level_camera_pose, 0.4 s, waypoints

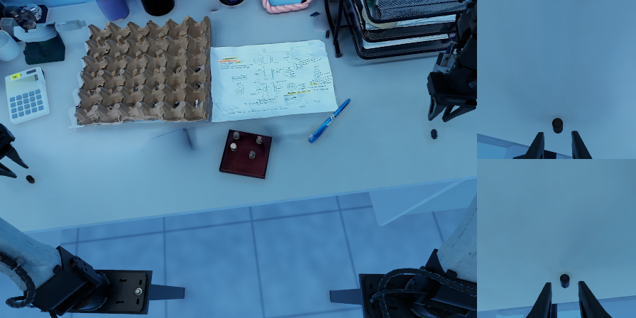R 402 651 363, -3 97 -24, 99 -1 -15, 27. L -529 652 259, 18 96 -19, 69 2 73, 26. Camera 687, -5 92 38, 100 6 0
R600663341497597476599499485027 L368663315518596481569502573026

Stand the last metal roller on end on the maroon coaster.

R599661336496594466599500487027 L371661313524594476570501572027
